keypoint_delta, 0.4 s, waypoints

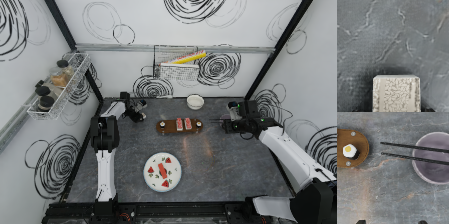R 317 611 421, -9 82 56, 99 0 15, 49. L -190 785 607, 36 87 33, 67 0 -74, 58. Camera 800, 1 77 64, 100 -1 0

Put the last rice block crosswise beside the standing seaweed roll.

R500500500496500499504500501 L500497499503500498497499504
